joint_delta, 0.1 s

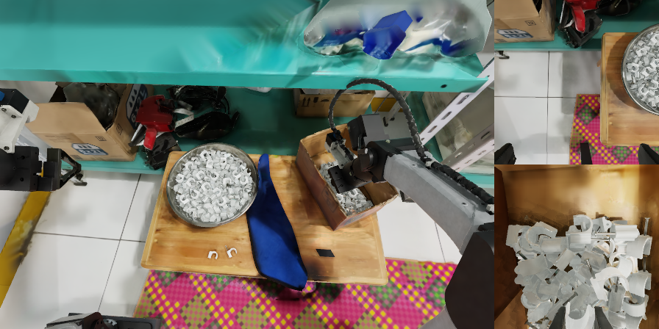R joints 10 109 76 -44 -4 -13, 392 -230 46, 21 11 -97, 40 -92 -1, 23. L joints 12 78 97 -83 6 10, 280 349 294, 46 -1 -89, -1 -100 1, 93. Camera 97 -21 686, 46 5 -89, 6 -100 -3

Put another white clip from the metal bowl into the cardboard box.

R500500500500500500513 L500500500500500500501
